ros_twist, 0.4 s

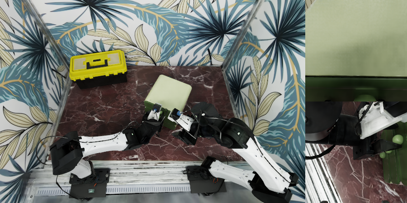R 136 -129 304, 30 57 -76, 88 -47 0, 49. L 271 -56 188, 85 -39 -36, -43 -90 -3, 44. Camera -111 -10 962, 50 -2 -86, -3 -100 1

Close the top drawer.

right_twist: {linear: {x: -0.001, y: 0.002, z: -0.001}, angular: {x: -0.01, y: 0.00, z: 0.00}}
right_gripper: {position: 0.050}
left_twist: {linear: {x: 0.001, y: -0.001, z: -0.001}, angular: {x: 0.01, y: -0.01, z: 0.01}}
left_gripper: {position: 0.044}
